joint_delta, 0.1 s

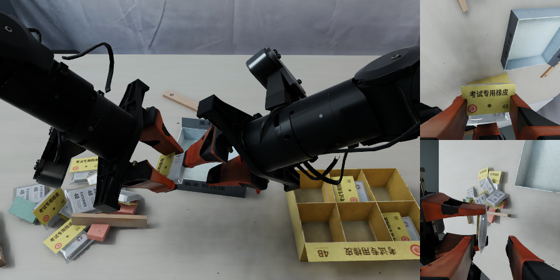R joints 28 95 -51 77 40 -30, 279 1 145, 18 76 -62, 3 -63 -77, 39. L joints -15 95 -58 -50 46 -70, 288 50 130, 12 -62 -78, 97 -9 22, 44. Camera -11 -12 476, 71 2 -71, 2 -100 -1

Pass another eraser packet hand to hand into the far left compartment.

R501492493496494505501 L480490488501496461456
